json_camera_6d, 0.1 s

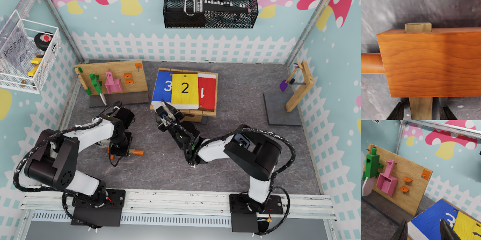R -78 -58 846, -53 -77 34, 81 -59 -6, 37. L -239 135 963, 1 49 87, 13 -87 48, 40. Camera 922, 0 -48 -87
{"right": {"position": [-0.078, -0.058, 0.846], "rotation": [-0.246, -0.247, -0.937, 0.809, -0.585, -0.058], "gripper": 0.037}, "left": {"position": [-0.239, 0.135, 0.963], "rotation": [-0.991, -0.114, 0.069, 0.133, -0.866, 0.483], "gripper": 0.040}}

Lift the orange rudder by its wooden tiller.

{"right": {"position": [-0.078, -0.058, 0.846], "rotation": [-0.246, -0.247, -0.937, 0.808, -0.586, -0.057], "gripper": 0.037}, "left": {"position": [-0.239, 0.135, 0.963], "rotation": [-0.991, -0.114, 0.070, 0.134, -0.865, 0.483], "gripper": 0.036}}
